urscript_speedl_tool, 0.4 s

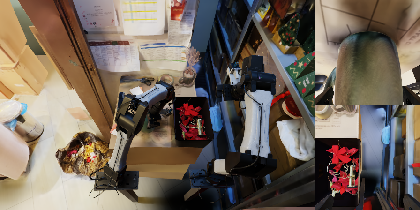R 307 612 457, 0 89 46, 100 -1 2, 95. L -59 853 467, -45 88 -13, 28 1 -96, 95. Camera 921, 0 83 55, 100 0 0

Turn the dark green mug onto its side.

speedl(in_tool([0.000, 0.000, 0.000, 0.00, 0.00, 0.00]), a=5) # right
rq_move(0) # right
speedl(in_tool([0.001, 0.000, 0.001, 0.00, 0.00, 0.00]), a=5) # left
rq_move(0) # left
